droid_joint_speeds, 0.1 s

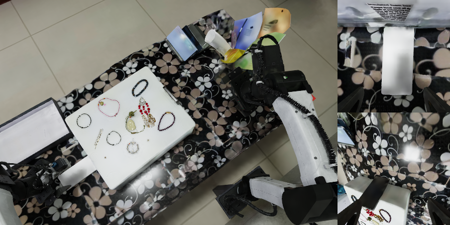R joints -27 80 74 -63 -12 61, 295 -337 185, 41 4 -91, -91 -7 -41, 94. L joints 19 124 100 -71 27 106, 397 285 65, 7 -46 -89, -100 -9 -3, 85. Camera 162 6 837, 28 -19 -94, -55 -83 1

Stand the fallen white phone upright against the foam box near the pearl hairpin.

[0.00, 0.00, 0.00, 0.00, 0.00, 0.00, 0.00, -0.01, 0.08, -0.17, 0.20, 0.00, 0.06, 0.10]
